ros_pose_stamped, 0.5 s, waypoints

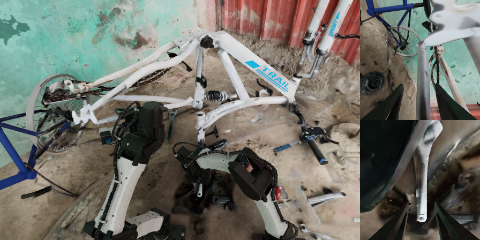R 237 89 34, 14 2 -99, 3 -100 -2, 50. L 213 331 483, 50 86 -9, 32 -9 94, 59. Camera -249 -10 964, 68 19 -71, 14 -98 -13
right_pose: {position: {x: 0.2367, y: 0.0892, z: 0.0336}, orientation: {x: -0.998, y: -0.012, z: -0.068, w: 0.011}}
right_gripper: {position: 0.0497}
left_pose: {position: {x: 0.2133, y: 0.3311, z: 0.4833}, orientation: {x: 0.307, y: 0.671, z: 0.671, w: 0.069}}
left_gripper: {position: 0.0590}

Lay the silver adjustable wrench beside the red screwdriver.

right_pose: {position: {x: 0.2286, y: 0.0818, z: -0.0030}, orientation: {x: -0.998, y: -0.019, z: -0.058, w: -0.014}}
right_gripper: {position: 0.0493}
left_pose: {position: {x: 0.2139, y: 0.3306, z: 0.4861}, orientation: {x: 0.301, y: 0.673, z: 0.672, w: 0.076}}
left_gripper: {position: 0.0580}
